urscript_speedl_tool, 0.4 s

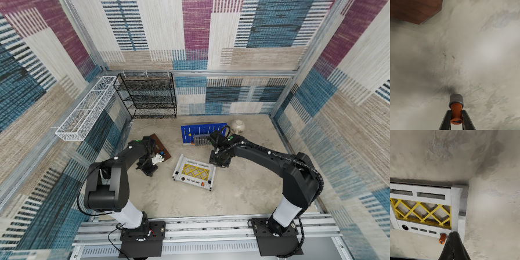R 101 706 329, -20 98 6, 94 21 -27, 0. L -269 755 300, -10 99 -13, 78 0 -63, 13. Camera 799, -1 77 63, 100 1 0

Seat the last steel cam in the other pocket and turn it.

speedl(in_tool([0.001, 0.008, 0.025, 0.00, 0.00, 0.01]), a=5) # right
rq_move(254) # right
speedl(in_tool([0.029, 0.071, -0.070, 0.13, 0.14, -0.16]), a=5) # left
rq_move(255) # left
